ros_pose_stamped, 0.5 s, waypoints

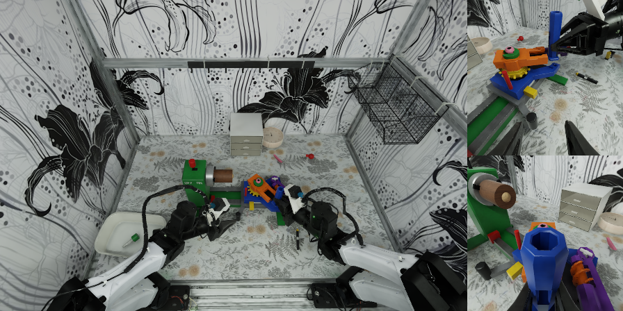R 282 -111 150, 77 60 -24, 61 -79 -1, 24. L 216 72 152, 43 -83 -36, -88 -47 0, 43. Camera -125 60 884, 64 -1 -77, -1 -100 0
right_pose: {position: {x: 0.2820, y: -0.1109, z: 0.1495}, orientation: {x: -0.745, y: -0.254, z: -0.582, w: 0.202}}
right_gripper: {position: 0.0237}
left_pose: {position: {x: 0.2160, y: 0.0718, z: 0.1516}, orientation: {x: 0.706, y: -0.424, z: 0.484, w: 0.294}}
left_gripper: {position: 0.0430}

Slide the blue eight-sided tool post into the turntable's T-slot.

right_pose: {position: {x: 0.2824, y: -0.1079, z: 0.1548}, orientation: {x: -0.741, y: -0.251, z: -0.588, w: 0.203}}
right_gripper: {position: 0.0084}
left_pose: {position: {x: 0.2160, y: 0.0718, z: 0.1517}, orientation: {x: 0.706, y: -0.425, z: 0.484, w: 0.294}}
left_gripper: {position: 0.0435}
